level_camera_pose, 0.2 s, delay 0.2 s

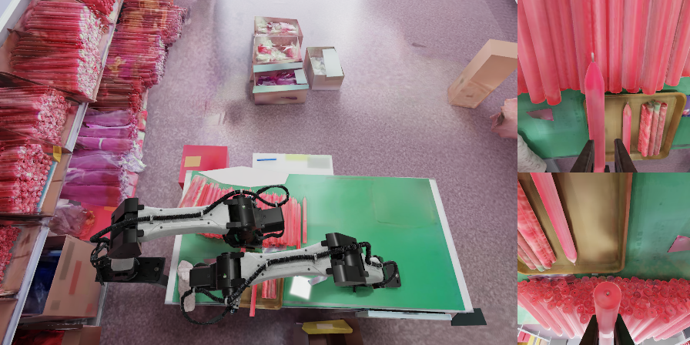R -43 863 143, 4 94 35, -99 0 13, 12. L -29 846 202, 1 100 0, 99 -1 -13, 17. Camera 967, 1 89 46, 100 -1 0
R489716286504594535401500513012 L493712300501600500599499487017

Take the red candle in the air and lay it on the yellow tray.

R492717269505594534401500513006 L482709320502600502599499484016
